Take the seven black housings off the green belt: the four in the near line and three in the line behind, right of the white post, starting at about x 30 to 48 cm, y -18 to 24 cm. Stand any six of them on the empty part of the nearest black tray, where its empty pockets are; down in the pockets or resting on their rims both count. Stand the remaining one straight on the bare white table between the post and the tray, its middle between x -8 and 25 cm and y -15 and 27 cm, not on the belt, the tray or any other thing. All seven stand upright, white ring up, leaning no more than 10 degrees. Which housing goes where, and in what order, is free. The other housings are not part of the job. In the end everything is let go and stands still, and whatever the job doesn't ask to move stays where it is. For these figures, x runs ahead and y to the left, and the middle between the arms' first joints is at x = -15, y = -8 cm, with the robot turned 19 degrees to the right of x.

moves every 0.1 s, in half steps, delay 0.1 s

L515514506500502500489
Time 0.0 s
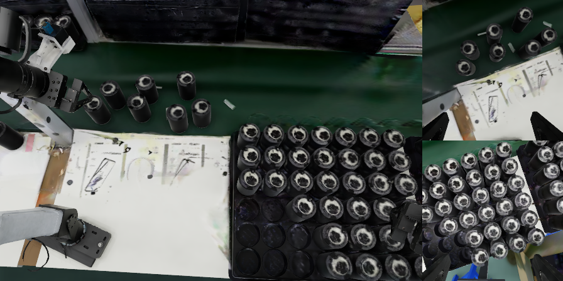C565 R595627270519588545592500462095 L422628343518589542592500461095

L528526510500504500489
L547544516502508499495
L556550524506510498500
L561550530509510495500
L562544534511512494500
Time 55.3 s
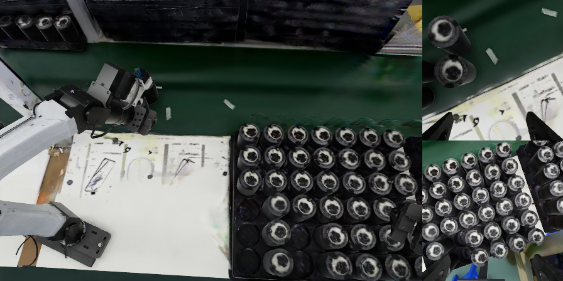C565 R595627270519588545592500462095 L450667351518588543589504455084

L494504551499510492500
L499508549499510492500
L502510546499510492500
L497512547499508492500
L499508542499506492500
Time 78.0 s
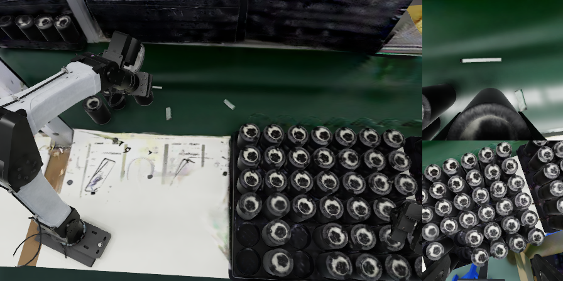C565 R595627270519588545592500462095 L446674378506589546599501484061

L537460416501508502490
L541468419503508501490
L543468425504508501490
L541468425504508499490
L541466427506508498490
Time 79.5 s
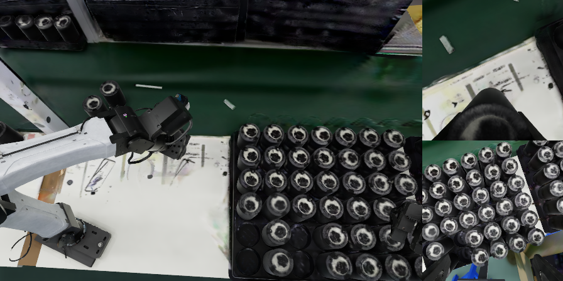C565 R595627270519588545592500462095 L476671331518591538589502454061

L536468431506508498490
L536468431506508498490
L539466434505508496490
L546464436505508496490
L549466437505508496490
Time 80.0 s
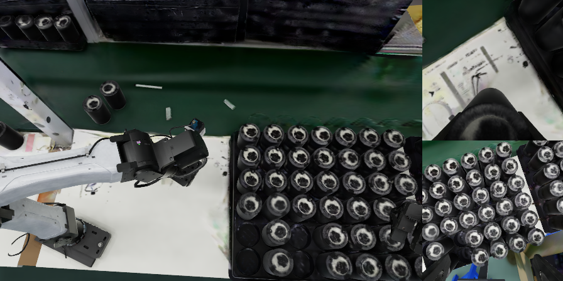C565 R595627270519588545592500462095 L484670315521591535583503444061

L551472437503508497490
L546474436504508499490
L546474436504508499490
L548472436505508496490
L548472436505508496490
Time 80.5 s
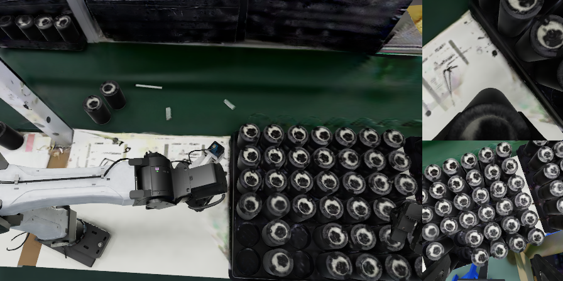C565 R595627270519588545592500462095 L496670298525592531576502435061

L548472436503506497490
L548472436504506499490
L548474436504506499490
L546474434506506498490
L544478437506504498490
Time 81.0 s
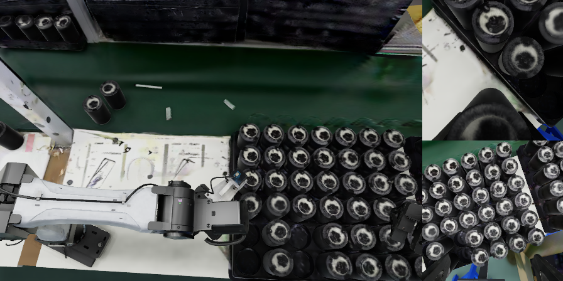C565 R595627270519588545592500462095 L505669285527592529570501429061

L545478439506504498490
L532478462
L531482473
L530486482506496498490
L537488484506496498490
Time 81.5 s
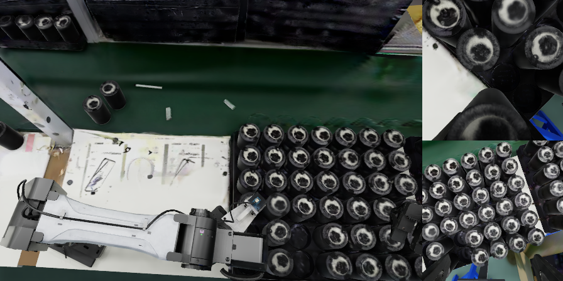C565 R595627270519588545592500462095 L514670274529592527567501426061

L529486486506498498490
L523488492
L517486501506498498490
L519486506506498498490
L519488506506498498490
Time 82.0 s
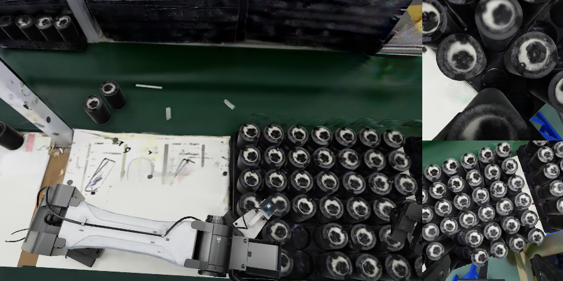C565 R595627270519588545592500462095 L519672272528592527567501426061

L519486506506498498490
L518486509505498496490
L518486511505498496490
L515484512505498496490
L514480510505498496490
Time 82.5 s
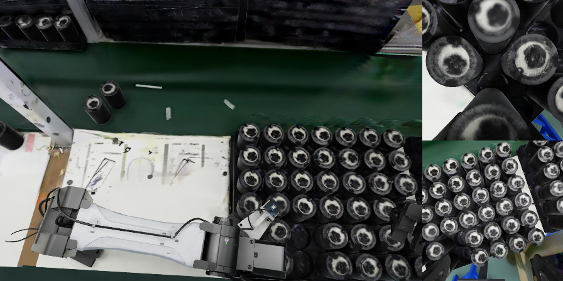C565 R595627270519588545592500462095 L521675272527592527567502426061

L513476508504500494490
L513474506504500494490
L511474507504500494490
L511474507504500494490
L508478506505500496490
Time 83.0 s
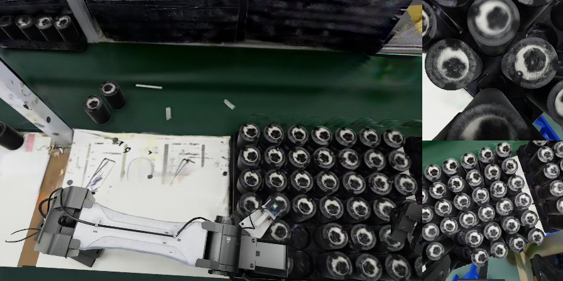C565 R595627270519588545592500462095 L522674272528592528568501426061

L502488506
L496496506
L492502503
L494502502
hold
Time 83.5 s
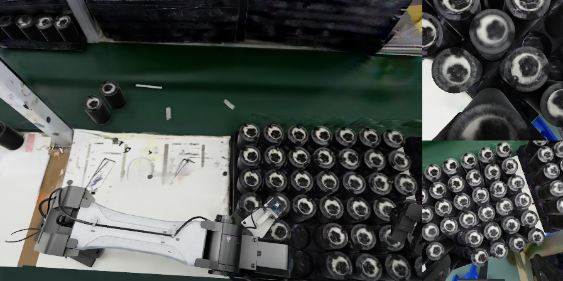C565 R595627270519588545592500462095 L523672273529591529568502426061

hold
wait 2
L505520496
L509542495
L513548500
L516552503
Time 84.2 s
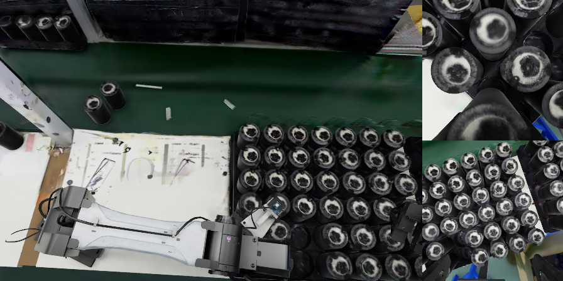C565 R595627270519588545592500462095 L523674273529591530568503426061

L516536503
L514522504
L509514503
L507514502
L504516501
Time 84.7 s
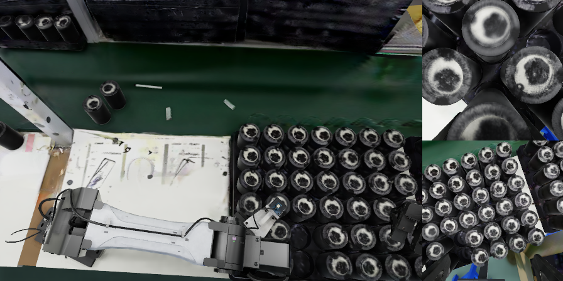C565 R595627270519588545592500462095 L525678274529591530568503426061

L503516501
L503524501501500497490
L505532503503500497490
L502536499506500494490
L503532497507500489490
